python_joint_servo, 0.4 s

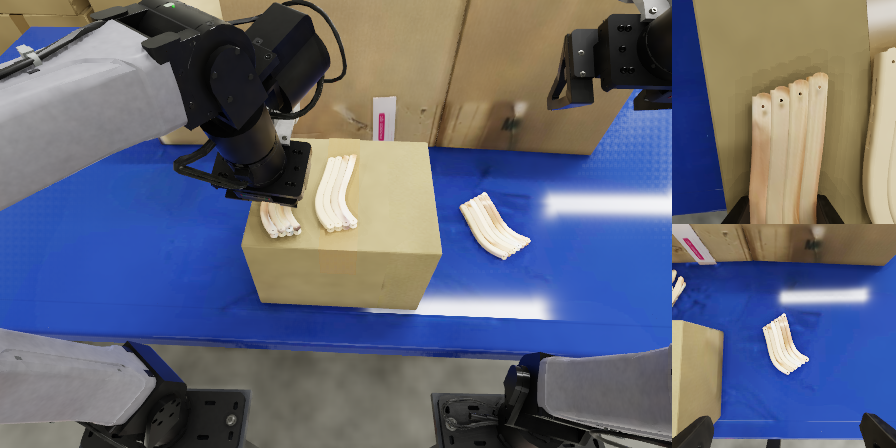R joints -14 76 99 -84 -6 -11, 274 -277 313, 49 -1 -87, -2 -100 0, 92. L joints -37 76 73 -69 -9 -27, 241 86 189, 33 -4 -94, -16 -99 -1, 38. Camera -79 1 556, 59 2 -80, 2 -100 -1
right.servo_j([-0.245, 1.318, 1.724, -1.461, -0.104, -0.197])
right.gripper.move(0.092)
left.servo_j([-0.653, 1.331, 1.272, -1.203, -0.161, -0.469])
left.gripper.move(0.038)

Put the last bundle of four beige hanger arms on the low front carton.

left.servo_j([-0.654, 1.335, 1.262, -1.183, -0.156, -0.486])
left.gripper.move(0.032)
